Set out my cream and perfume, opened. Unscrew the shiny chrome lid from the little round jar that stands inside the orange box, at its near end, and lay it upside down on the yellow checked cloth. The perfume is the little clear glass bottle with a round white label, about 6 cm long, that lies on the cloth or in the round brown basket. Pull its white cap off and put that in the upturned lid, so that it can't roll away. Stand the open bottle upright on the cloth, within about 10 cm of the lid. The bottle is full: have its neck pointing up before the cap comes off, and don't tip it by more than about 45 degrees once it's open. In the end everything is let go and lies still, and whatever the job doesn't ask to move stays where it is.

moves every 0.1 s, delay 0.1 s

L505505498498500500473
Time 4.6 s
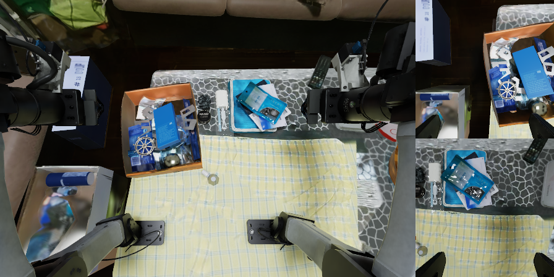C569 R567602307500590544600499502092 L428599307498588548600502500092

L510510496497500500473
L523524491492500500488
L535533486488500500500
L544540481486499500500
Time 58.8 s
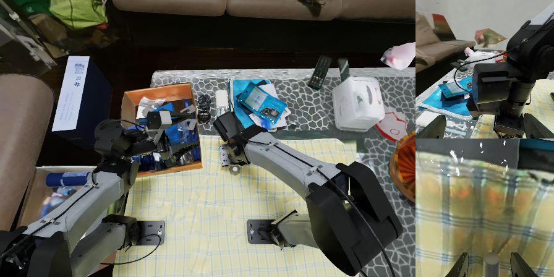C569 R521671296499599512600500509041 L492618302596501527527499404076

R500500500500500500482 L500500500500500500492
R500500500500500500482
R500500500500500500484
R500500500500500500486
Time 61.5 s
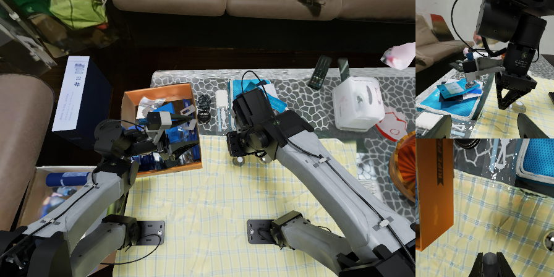C569 R520643298474595520595521523015 L492618300597500524524500403069

R477474483512471528490 L516505467492518498500
R476474482514471527490 L513512472489515499500
R476473481516471526490 L507515482489509500500
R477472481517472526490 L504516488489505501500
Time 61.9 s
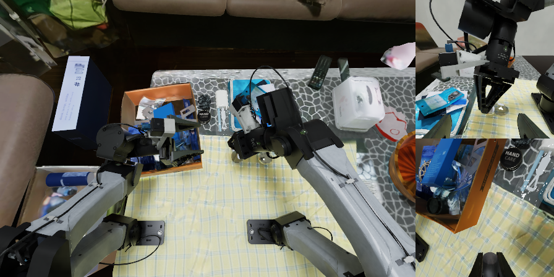C569 R516633297447581524579537549015 L497614293599496509509501400069

R478473481519472524490 L502515492491503501500
R479473480520472523490 L502514493493503501500
R479472480522473522490 L502514493493502502500
R480472480523473522490 L502514493493502502500
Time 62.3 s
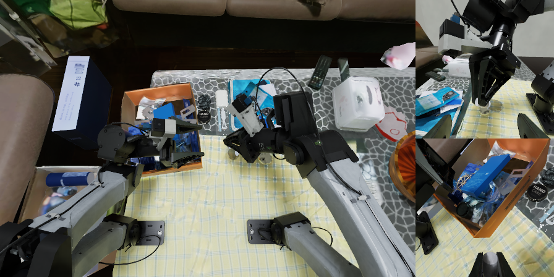C569 R511624296426562526557537573015 L497615292600496507507498400069

R481472479524474521490 L502511493495502501500
R482473478524475520490 L502509493
R484474478524476519490 L502509493497502501500
R485475478524476518490 L502511493496502501500
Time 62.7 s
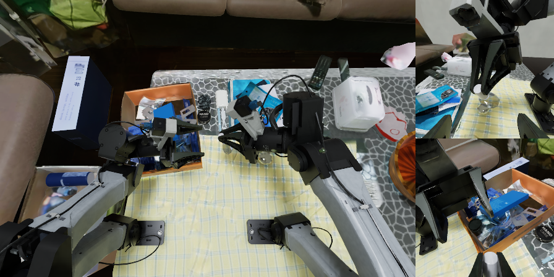C569 R507615295412541523534520592015 L497616292600497507507496400069

R488481479518480514490 L502510493496502501500
R491487479513483511490 L502510493496502501500
R494495482506488508490 L502510493497502501500
R496499484502491506490 L502510494496502501500
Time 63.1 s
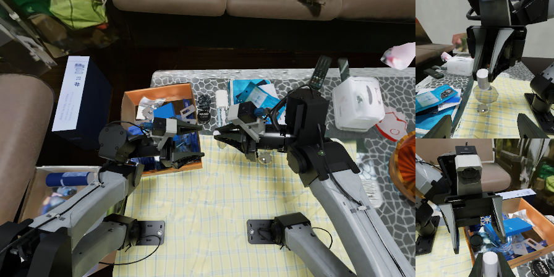C569 R504608293404525516516501599015 L497616292600497507507496400069

R498502486499494504490 L502510494496502501500
R498503487499495503490 L502510494496502501500
R499503488499496503490 L502510494496501501500
R499504488499496503490 L502510494496501501500
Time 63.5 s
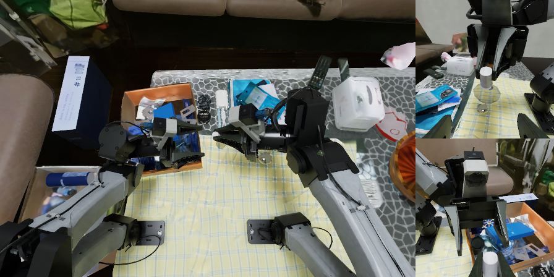C569 R503607293404524514515500599015 L497616292600497507507496400069

R499504488498496503490 L501509495497501501500
R499504489498496503490 L500508495
R498503489498496503490 L500508495
R499503489498496503490 L501508495
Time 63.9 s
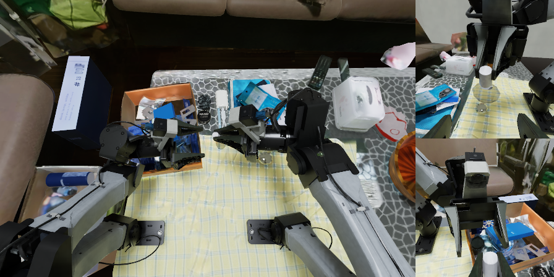C569 R503607292404523514515500599015 L497616292600497506506495400069

R499504489498496502490 L501508495
R499504489498496502490 L500508496
R499503489498496502490 L500508496
R499503489498496503490 L500508495
